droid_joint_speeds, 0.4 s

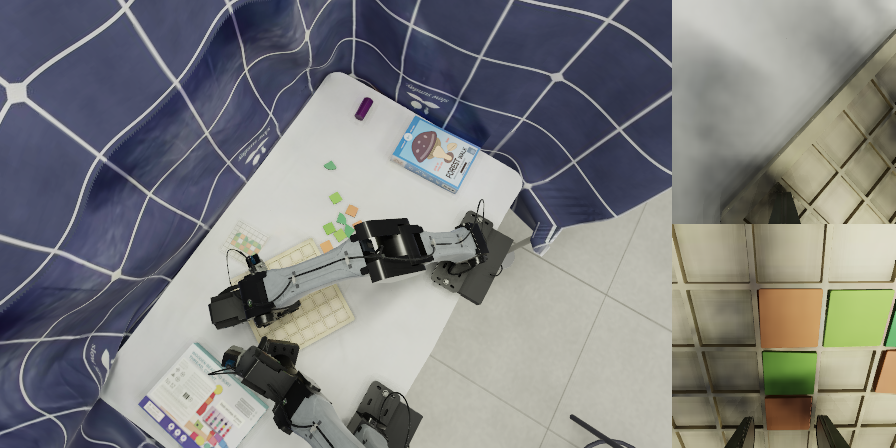R joints 48 135 110 -65 0 78, 301 108 25, -1 -1 -100, -50 -87 1, 37. L joints -3 74 23 -12 5 -25, 259 200 20, 45 -12 -88, 28 -92 26, 0. Camera 158 94 974, 14 -22 -97, -85 -53 0

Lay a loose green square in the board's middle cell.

[0.00, -0.04, 0.00, 0.01, 0.00, 0.00, 0.59, -0.01, 0.00, 0.00, 0.00, -0.01, -0.02, 1.00]
